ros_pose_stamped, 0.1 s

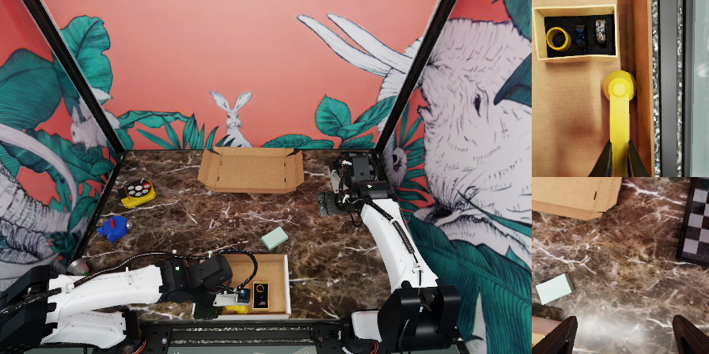R 330 -270 193, 49 9 -87, 17 -99 0, 84. L 79 57 53, -2 -33 -94, -100 4 0, 15. Camera -126 -58 870, 64 -1 -77, -1 -100 0
right_pose: {position: {x: 0.3305, y: -0.2698, z: 0.1926}, orientation: {x: -0.962, y: -0.084, z: -0.259, w: 0.022}}
right_gripper: {position: 0.0835}
left_pose: {position: {x: 0.0789, y: 0.0573, z: 0.0532}, orientation: {x: 0.681, y: -0.712, z: 0.117, w: 0.123}}
left_gripper: {position: 0.0155}

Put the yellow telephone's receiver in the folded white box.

right_pose: {position: {x: 0.3305, y: -0.2697, z: 0.1927}, orientation: {x: -0.962, y: -0.084, z: -0.259, w: 0.022}}
right_gripper: {position: 0.0828}
left_pose: {position: {x: 0.0774, y: 0.0576, z: 0.0462}, orientation: {x: 0.690, y: -0.703, z: 0.122, w: 0.124}}
left_gripper: {position: 0.0000}
